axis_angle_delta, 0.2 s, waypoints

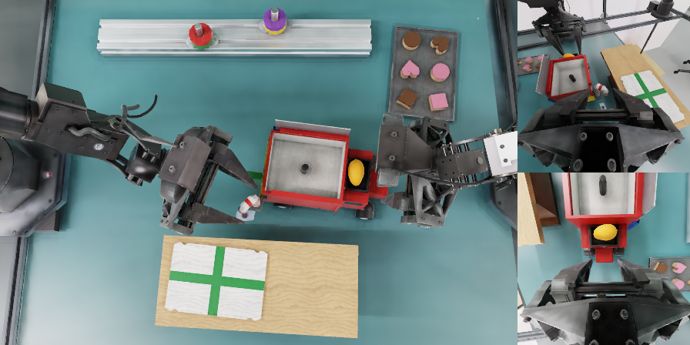R -13 -183 73, 6 40 -91, 99 -13 0, 56. L -57 40 129, -31 -81 -50, -94 35 1, 50. Camera -167 -9 796, 23 4 -97, 1 -100 -4

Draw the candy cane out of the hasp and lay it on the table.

right position: 0.0 0.0 0.0; rotation: 0.70 0.38 0.61 0.1; gripper: 5.6
left position: -0.1 -0.2 -0.1; rotation: -0.04 -0.04 -1.00 11.0; gripper: 5.0
